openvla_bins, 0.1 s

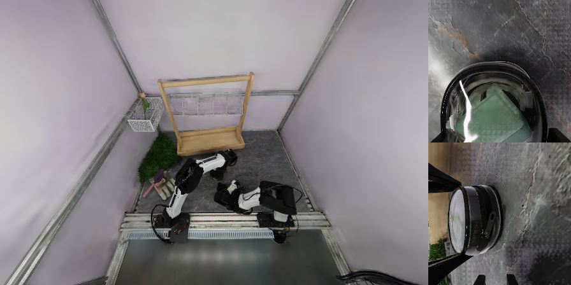R 41 296 861, -28 -30 91, 35 85 39, 16. L 27 227 906, -17 52 83, 48 -70 53, 71. Camera 884, -1 -63 -78

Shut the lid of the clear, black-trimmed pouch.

128 128 128 128 128 128 42 128 128 128 128 128 128 180
